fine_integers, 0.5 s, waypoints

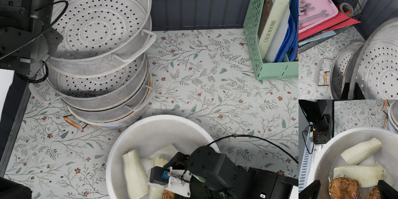R 115 32 157, 7 75 -65, 99 -10 -1, 92. L 362 309 377, 58 41 -71, 76 -60 27, 9. Camera 3 1 793, 48 11 -87, 6 -99 -10
11532,3219,15676,-18077,-16298,-8217,9191,36175,30872,37706,-24710,-13698,-11631,875

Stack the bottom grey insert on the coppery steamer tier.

11523,3203,15660,-18026,-16263,-8273,9300,36870,31519,36129,-25522,-13105,-11040,0
